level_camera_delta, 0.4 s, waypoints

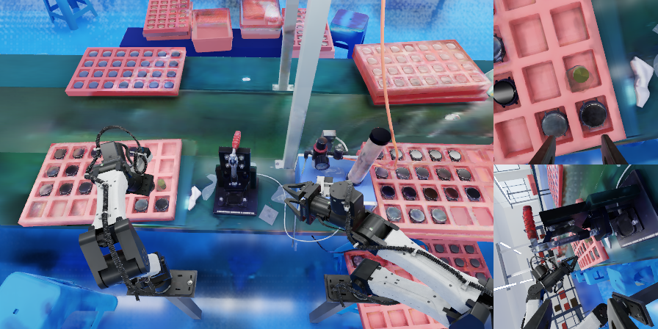R 117 735 395, -74 35 57, 17 92 -35, 49. L -337 839 483, 9 92 39, 98 -1 -20, 41. Camera 978, 0 83 56, 100 0 0

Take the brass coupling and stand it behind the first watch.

done
